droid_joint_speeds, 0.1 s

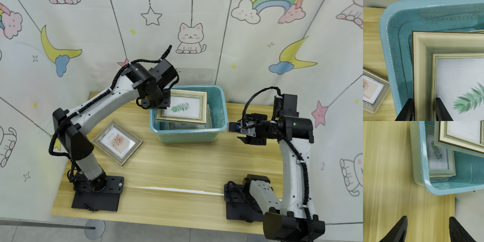R joints -4 54 64 -78 -31 -94, 184 -233 243, 34 50 -79, 92 0 40, 52. L joints -44 99 101 -77 -6 -44, 277 67 225, 25 -11 -96, 1 -99 11, 26. Camera -162 -40 955, 46 3 -89, 7 -100 1

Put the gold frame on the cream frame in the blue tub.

[0.00, 0.00, 0.00, 0.00, 0.00, 0.00, 0.45, -0.14, 0.26, -0.18, 0.31, 0.02, -0.27, 1.00]
